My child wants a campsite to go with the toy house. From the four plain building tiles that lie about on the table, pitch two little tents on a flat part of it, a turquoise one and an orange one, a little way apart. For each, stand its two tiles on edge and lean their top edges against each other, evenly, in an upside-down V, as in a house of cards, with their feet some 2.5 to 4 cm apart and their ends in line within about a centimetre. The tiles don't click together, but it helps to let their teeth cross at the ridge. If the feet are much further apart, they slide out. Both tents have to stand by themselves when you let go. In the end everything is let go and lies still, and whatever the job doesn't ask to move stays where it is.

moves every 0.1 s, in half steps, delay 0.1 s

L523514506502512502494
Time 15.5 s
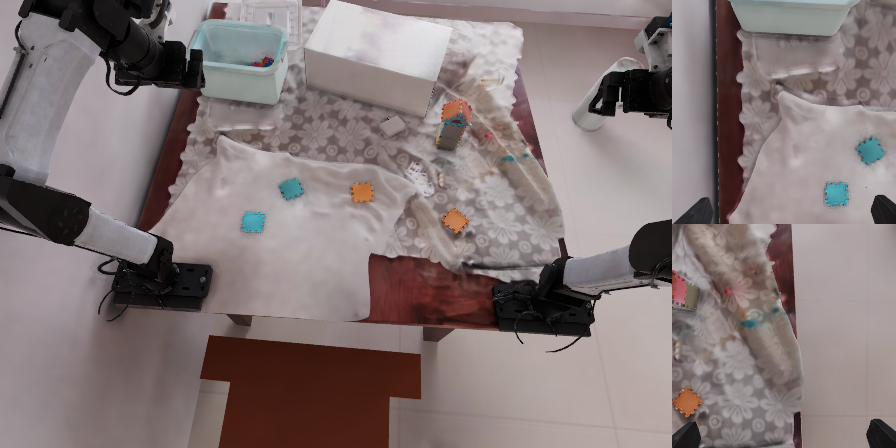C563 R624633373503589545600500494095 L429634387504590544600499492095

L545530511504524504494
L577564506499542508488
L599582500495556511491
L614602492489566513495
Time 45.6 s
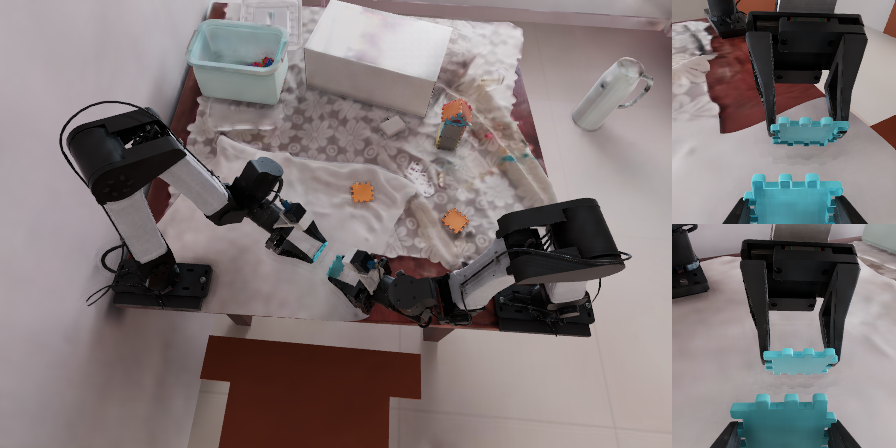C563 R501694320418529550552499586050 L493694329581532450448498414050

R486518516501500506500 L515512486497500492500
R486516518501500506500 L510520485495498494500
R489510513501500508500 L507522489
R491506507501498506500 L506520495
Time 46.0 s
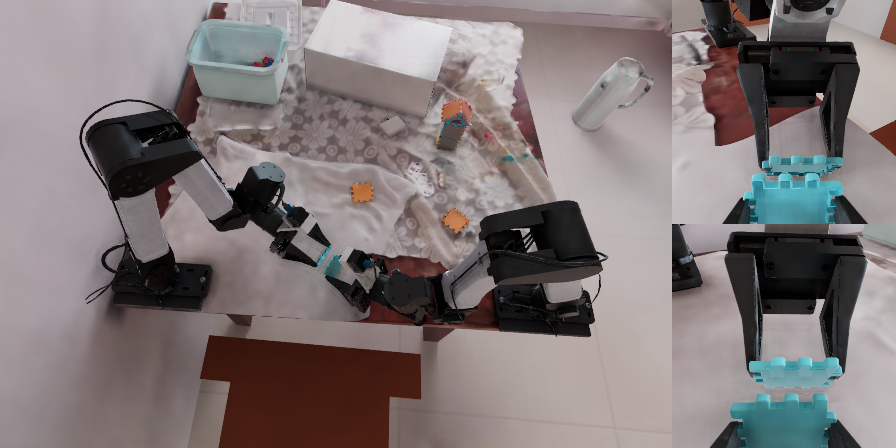C563 R499698323419529550552499585050 L495695327581528449447499415050

R492504505501498506500 L504520500
R492506505 L502524502
R494504505 L500524502
R496502504 L498524502500496504500
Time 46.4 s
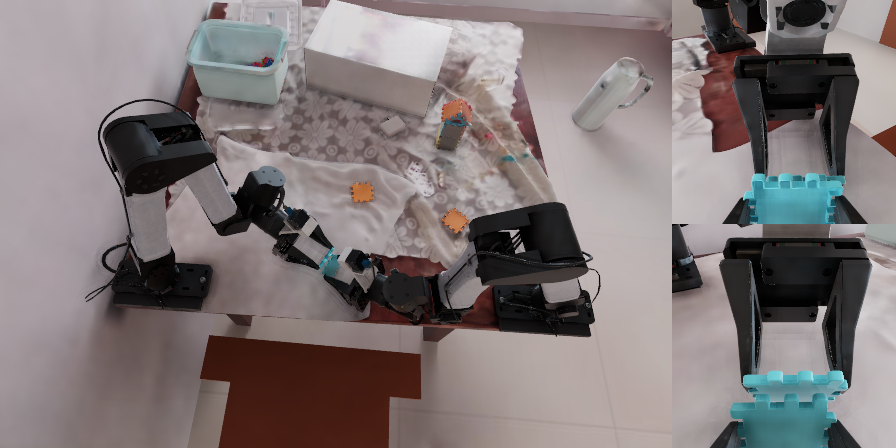C563 R498699323418528549551500586050 L496696326582526448447501416050

L498520502500496504500
L496518502501496506500
R500502504 L496518502501496506500
R500504504 L496518500501496506500
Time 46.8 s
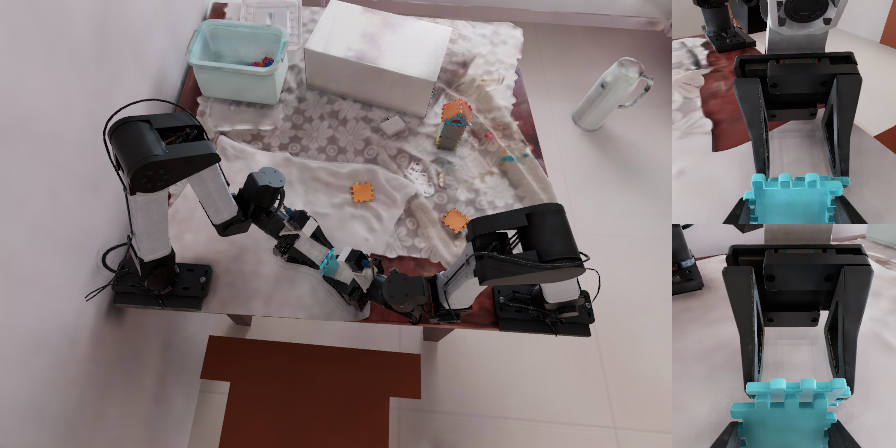C563 R498699323417527549551500586050 L496696327582526449447501415050

R500504504 L496518500499496506500
L496516500
L496510500
L498508500
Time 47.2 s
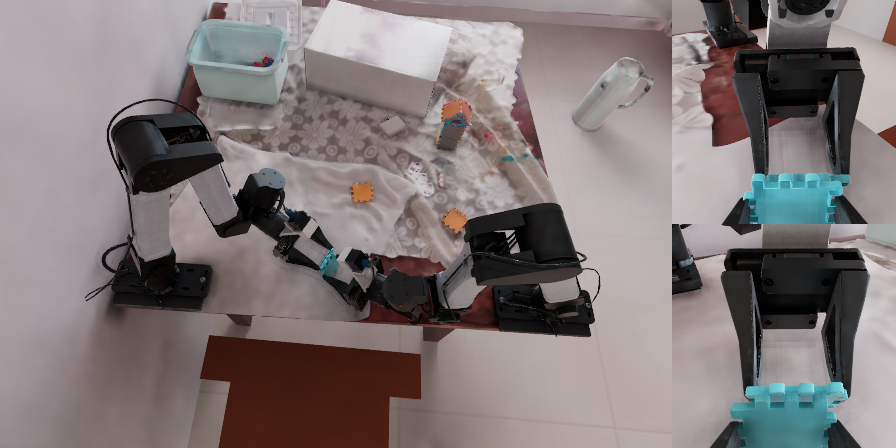C563 R498699323417527549551500586050 L496698327582526450448501415050

L498508500
L498504498
hold
hold
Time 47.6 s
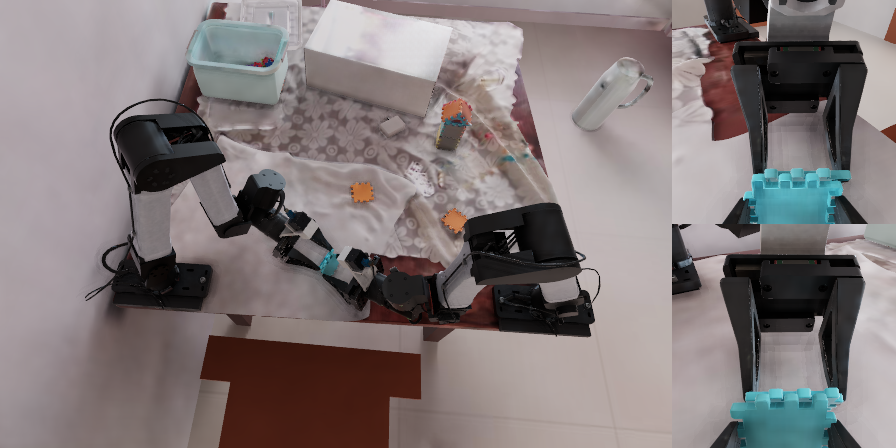C563 R498699324417527550551500586050 L496699327582528450448500414050

hold
R500500498500500500519 L500498498500500500518
R500498498500500500519 L500498498500500500518
R500498498500500500513 L500496498500500500513
L502494502
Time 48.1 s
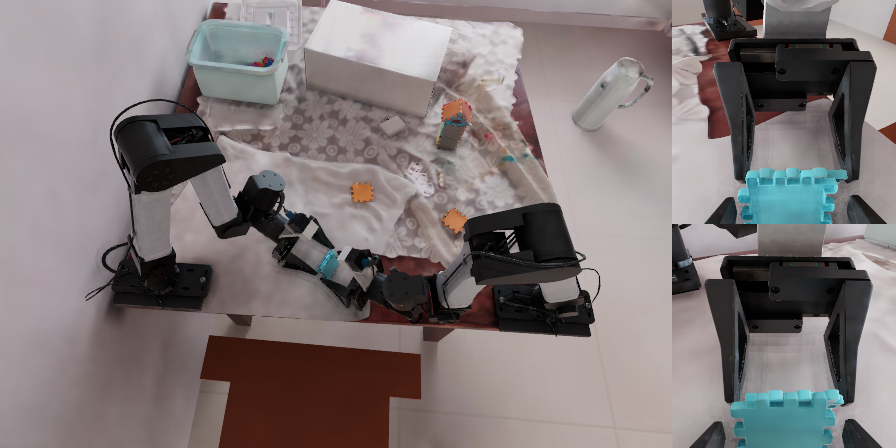C563 R498699324417527550551500586068 L495699326582528450448499415067

R504496496 L499490506
R508494495 L497488508
R521478490497502492500 L484472516506500503500
R534464482493502487500 L472460521509500509500
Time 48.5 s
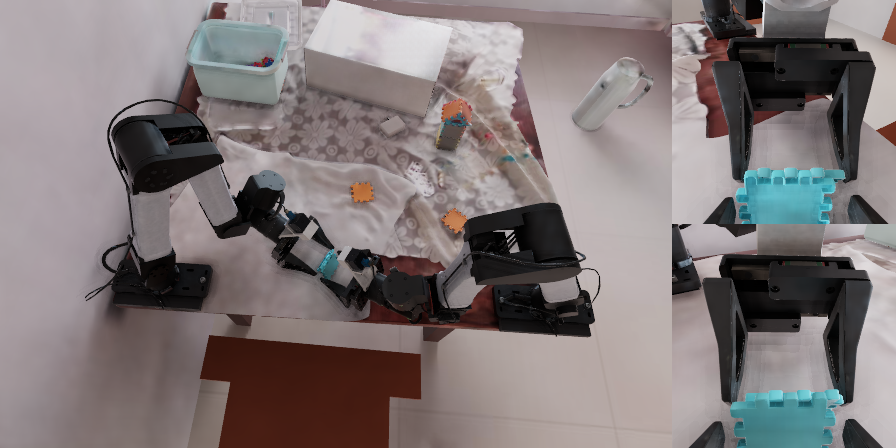C563 R498699324417527550551500586068 L495699326582529450448498415068

R579496490495504454500 L474466519509502509500
R619544502500508426500 L481488510505502508500
R649566519503512409500 L488514499497504510500
R666566527502512405500 L490514499497502506500
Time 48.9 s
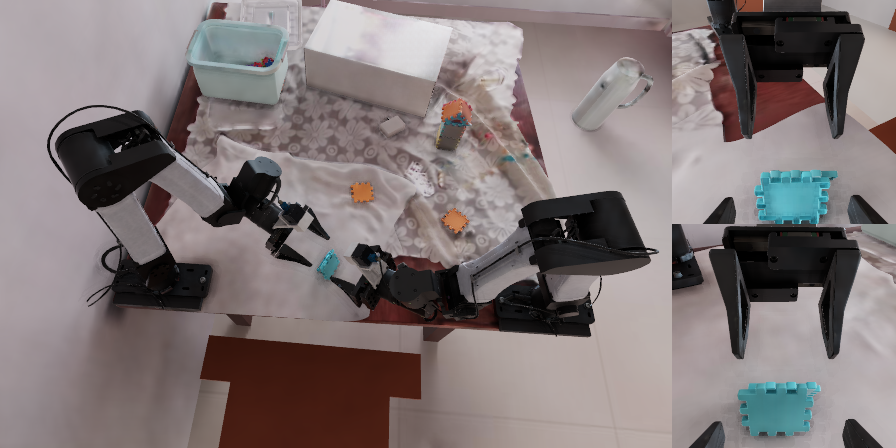C563 R507695323425543550551491585068 L492693328581534452448500414068

R670540533497512412513 L496506504500502502512
R669520537494512418513 L499502506500502500512
R671520537484510419507 L477524508489492531507
R668518529475506418500 L455544511478480563500
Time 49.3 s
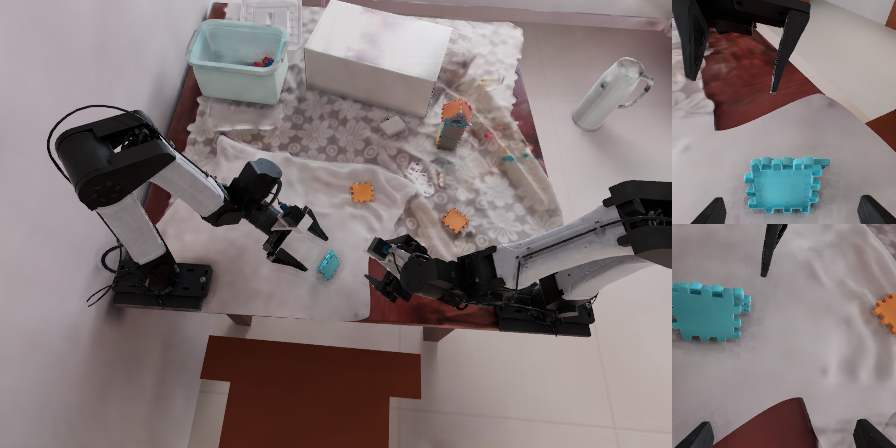C563 R527695328446566552550476583080 L491695328579536451449496414079

R660506528466504425500 L464530536484470578500
R654496526459502430500 L480510560494464581500
R652498530451504437500 L503496582504462582500
R650500529446502441500 L507496590507460586500
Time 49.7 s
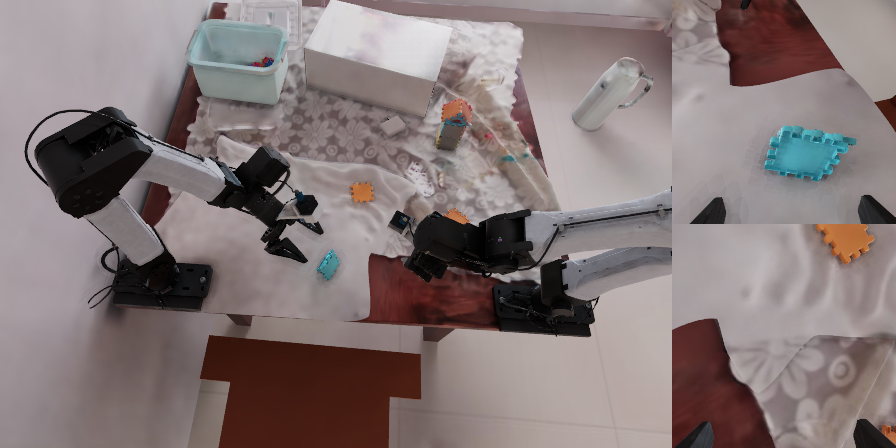C563 R543693336468584544550476583080 L491696335572556458463480409080

R648506531441508452500 L503504586508462592500
R640506532438514460500 L496516581508464598500
R620514534441518472500 L493524571511468601500
R600518536444520480500 L491520567515472601500
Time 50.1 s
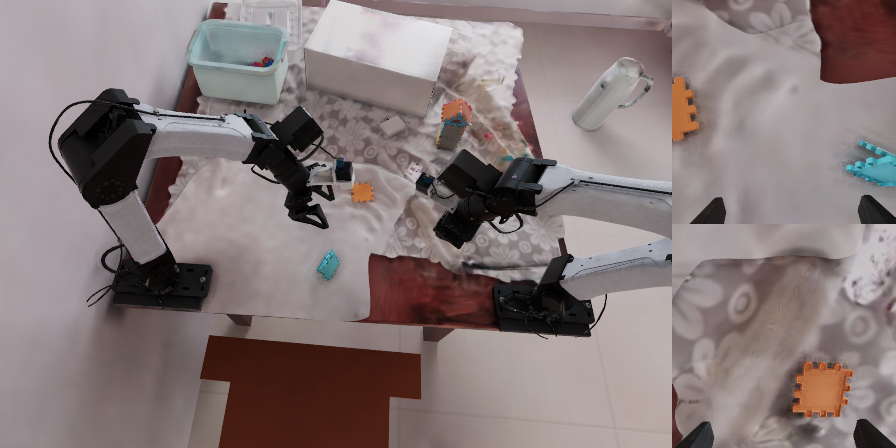C563 R564692349490596525559486579080 L499691353553581474486478403080

R577524524454516487500 L495518567518476597500
R558524516465514492500 L497516569520478594500
R539522492473506495500 L512520561522482578500
R528520475479502494500 L528522553525488564500
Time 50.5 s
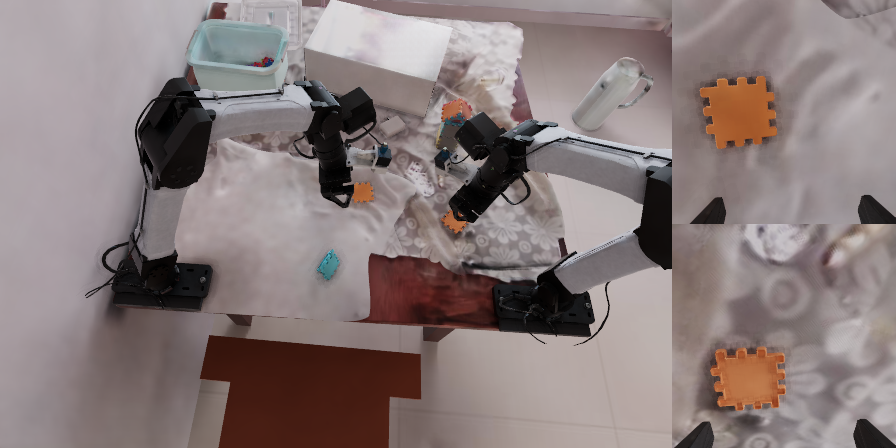C563 R576697359499600507570496572080 L509692368516598489504488401080

R519510470483498496500 L534528539521492544500
R515504470486498497500 L542530532519494528500
R515504470488498497500 L514530515512496521500
R515504470487500495500 L492526503506496517500
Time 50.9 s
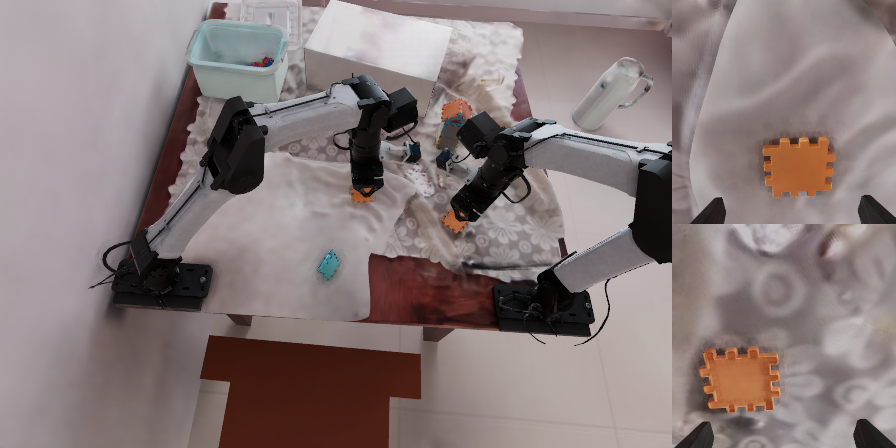C563 R576697359498600505569497572080 L520696375505600499506498400080

R513504470487500495500 L479518494504496516500
R513504470487500495500 L485512495503496512500
R513504472487500495500 L489512495503496510500
R512504477490500497500 L491510495503496510500
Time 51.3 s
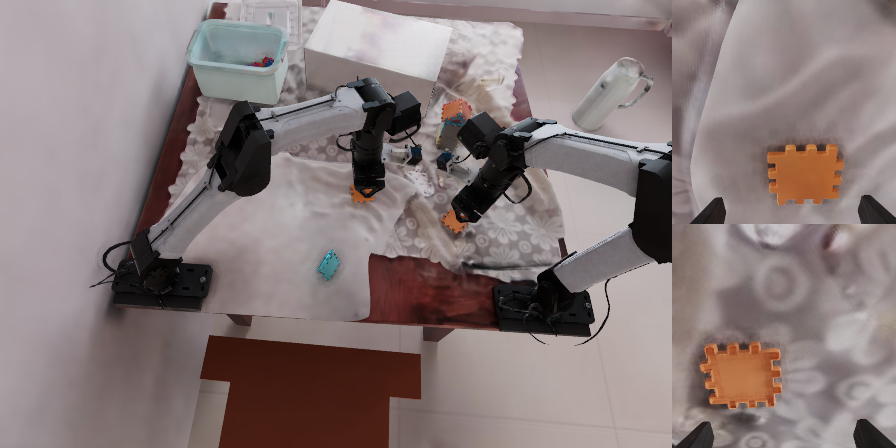C563 R577698357499600503569499572080 L518697375502600498506498400080

R508504483494500497500 L491510495503496508500
R505502491 L493510495503496508500
L495510494501498506500
L495510494
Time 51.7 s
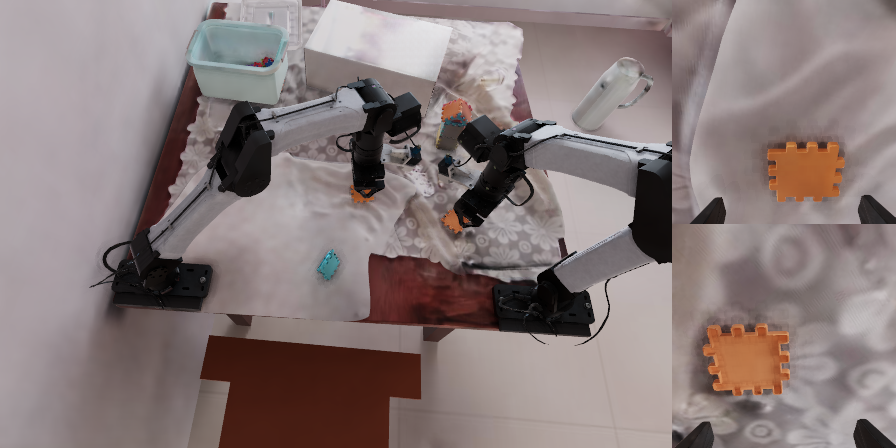C563 R578698355500600499569500572080 L518698375500600499507499400080

L496508498
hold
L500496502
L500496502
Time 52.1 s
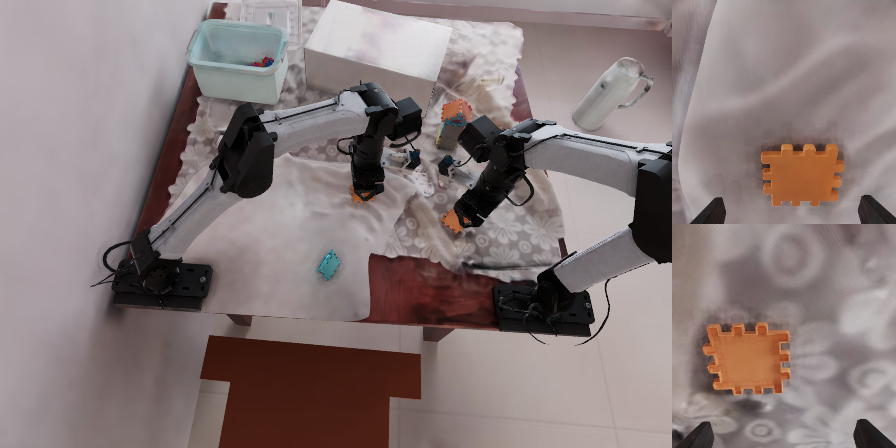C563 R578698355500600499569500572080 L517699374498600499508499400080

L502496502
L502496502
L502496502
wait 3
R500498500502482502500
R502498496502462502500
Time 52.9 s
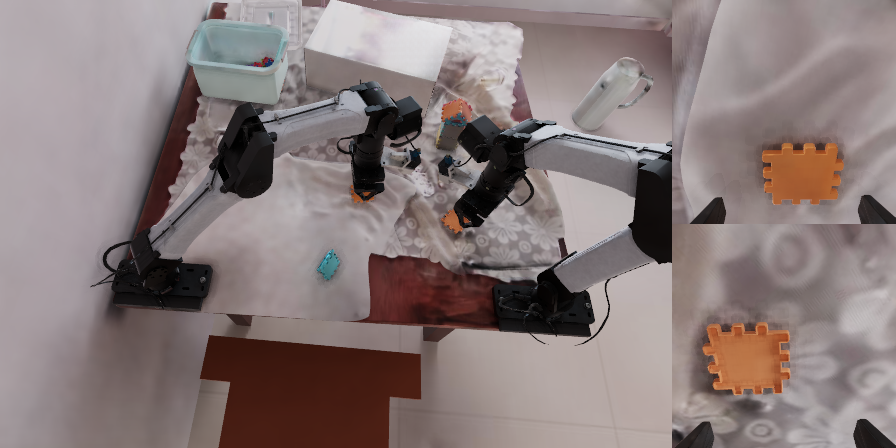C563 R578698355500600499569500572080 L517698374498600499508499400080

R501498490502442502500
R500498484502430502500
R498498482502420502500
R492496481504412502500
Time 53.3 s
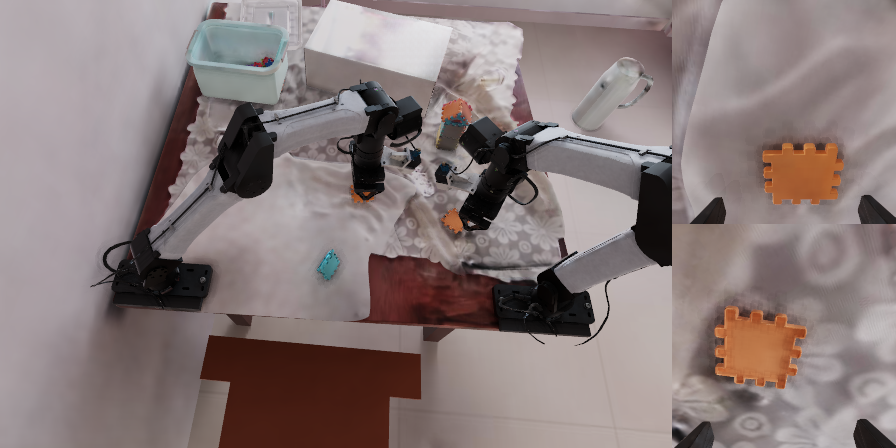C563 R579698354500600499550500587080 L517698374499600499508499400080

R482498484504406502500
R479498488504402502500
R476500497504402502500
R476500502504402502500
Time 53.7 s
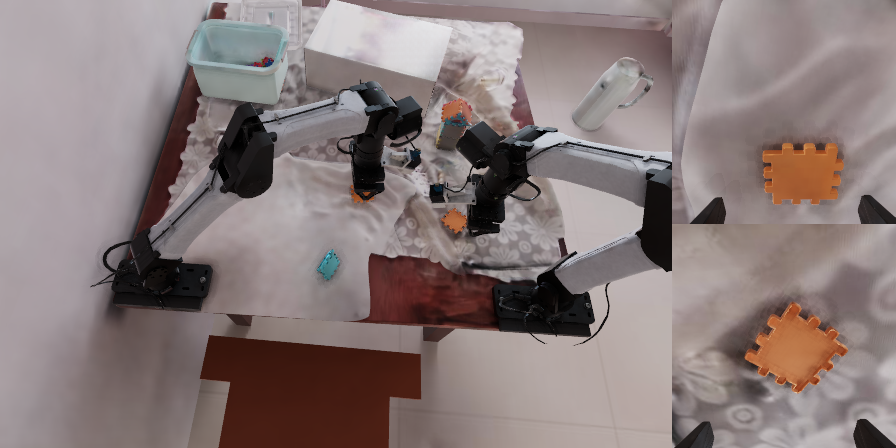C563 R576698351499600500509500600080 L517698374499600499508499400080

R475500507504402502500
R473502511502402500500
R471502515502406500500
R470500519504410502500
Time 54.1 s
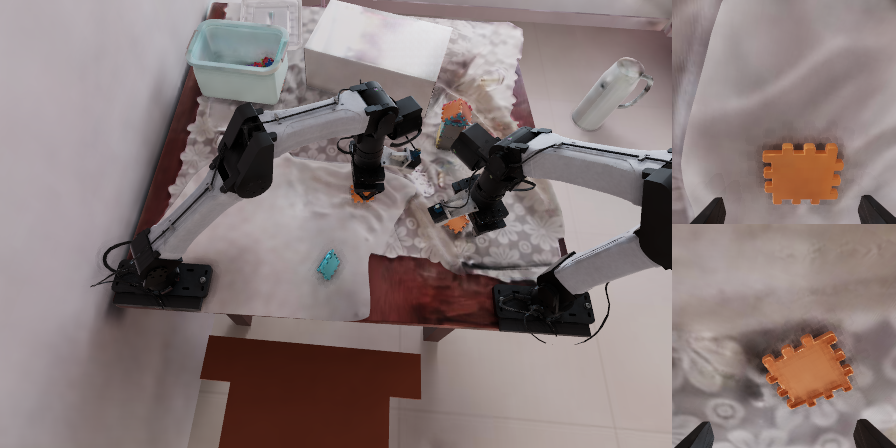C563 R574698351499600500465499594080 L517698374499600499508499400080

R474500517504422502500
R475500515504434502500
R479500512502452500500
R483500510502466500500
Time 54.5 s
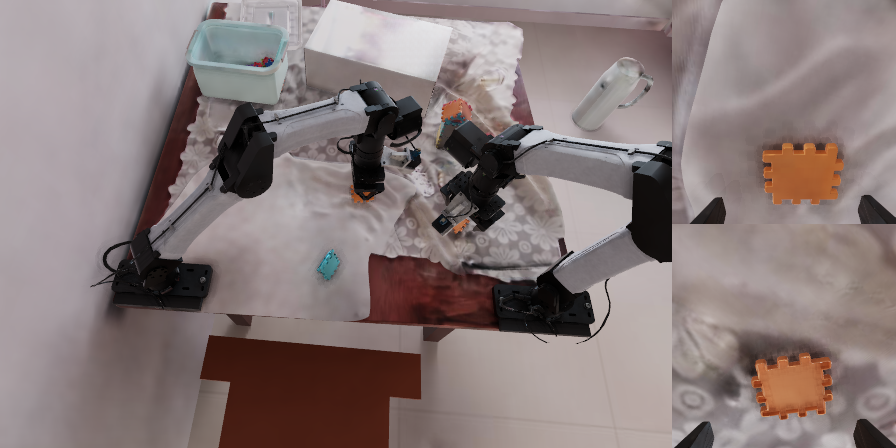C563 R571699353498600501435498576080 L517698374499600499508499400080

R487500507500480500500
R488502505500486500500
R490500503500492500500
R490500503500494502500
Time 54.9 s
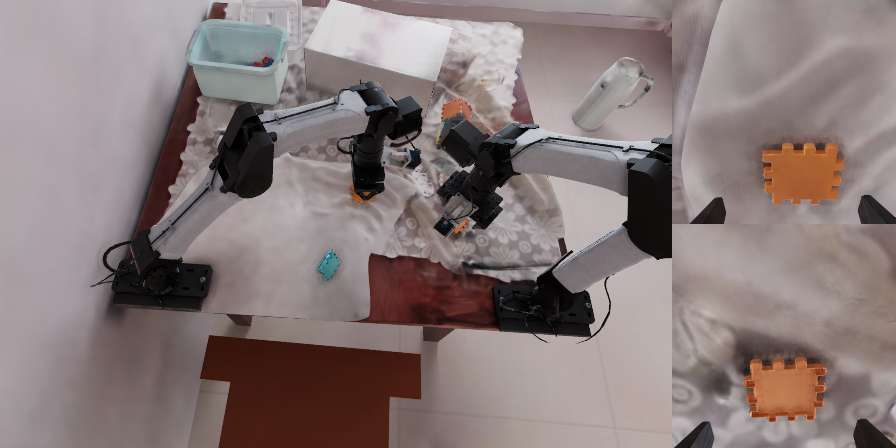C563 R571699354499600501428498569080 L517698374499600499508499400080

R492498503
R492498503
R492498501
R494500501
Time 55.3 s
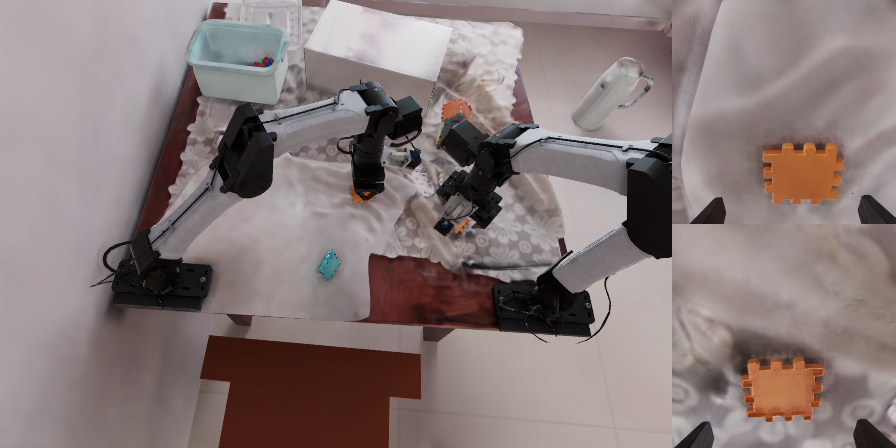C563 R570699354498600501427498568080 L517698374499600499508499400080

R496500498
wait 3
R494510499498498502500 L514508499503500494500
R488518497496496504500 L528514499505502485500
R490528499498496504494 L522524496503502488494
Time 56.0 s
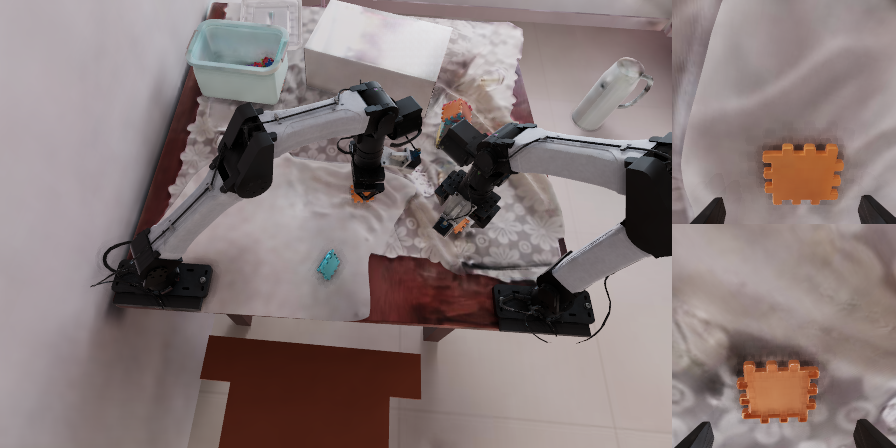C563 R569700355497600501426498567080 L518700374499600499508499400080

R492532501500498504494 L515518492503502490494
R503534494498500500488 L509502491501502494488
R512534483494500497489 L503496488500502496490
R514528480493500495493 L498498484500502498494
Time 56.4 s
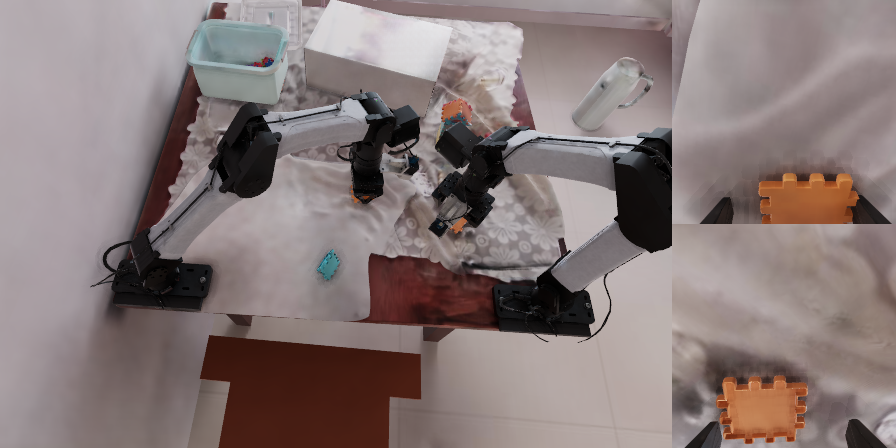C563 R568703355496600501425496566066 L518704374499600499507500400066

R512522485494500497500 L499500488
R511516487 L499498488
R511514487 L501498490
R511512487 L499498488
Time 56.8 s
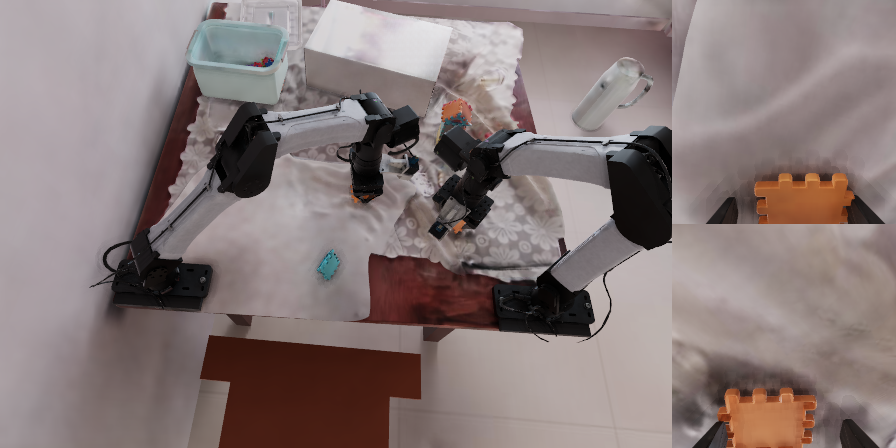C563 R568705355496600500425497566065 L518704374500600500507500400065

R511512487 L499500488
R511512487 L499498488
R511510489 L501498490
R509508489 L501500492
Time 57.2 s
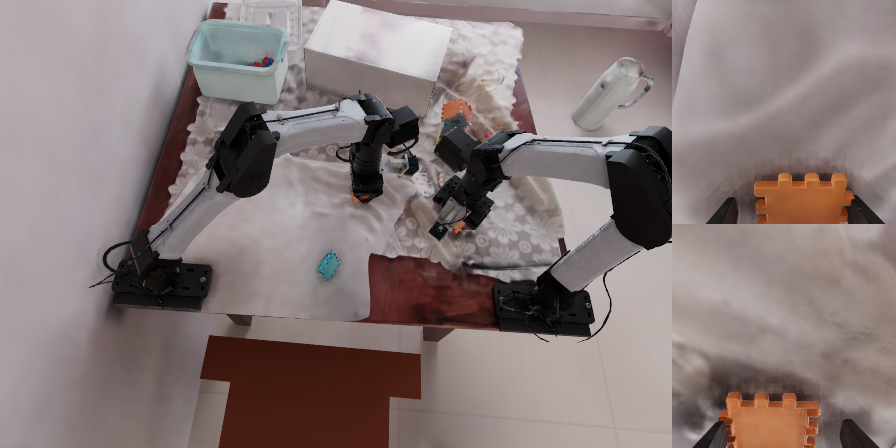C563 R568705355497600500425498566065 L518704374500600500507500400065

R509508491 L501498494
R509508489
R509508489
R509508491
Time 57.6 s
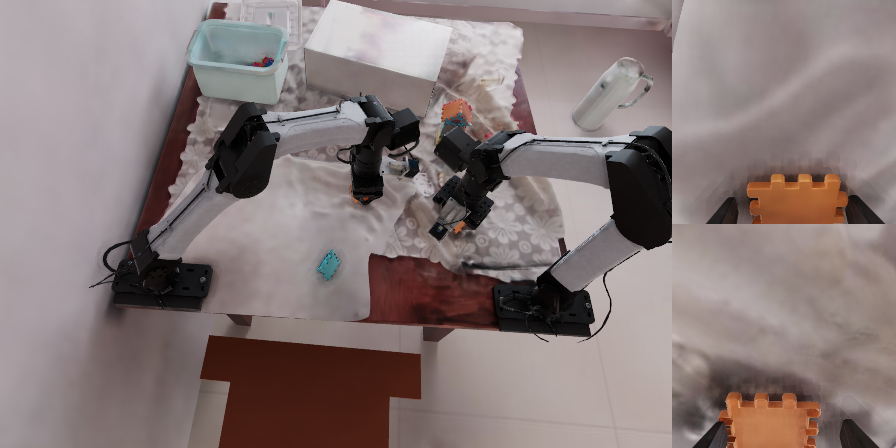C563 R568705355497600500425497566065 L518704373500600501507501400065

R509508491
R509508491
R509508489
R509508489
R509508491
R509504491 L500498498498500500494
R509500491 L500498498498500500494
R509500489 L500486500498500500488
R509500489 L500474500500500500488
R509500489 L551454511502508466488
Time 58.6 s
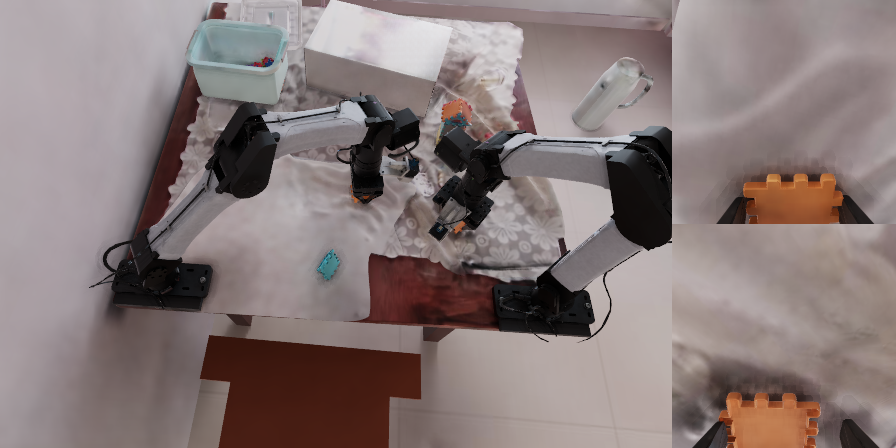C563 R568705355497600500425497566065 L518704372500600499507499400053

R509500491 L605438525509516431488
R509500491 L594416516509520409488
R509498491 L572390513509524396494
R507484489 L532374503509524391494
